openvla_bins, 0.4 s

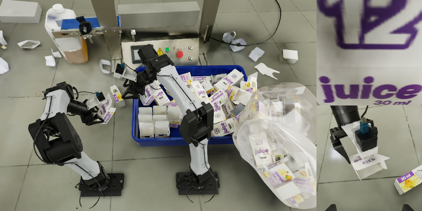R -146 -64 750, -78 40 48, -3 -79 61, 70. L -290 52 845, 50 33 80, 47 67 -57, 68. Camera 875, 2 -49 -87

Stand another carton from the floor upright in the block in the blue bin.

120 127 136 133 114 121 190 136 125 132 138 142 138 178
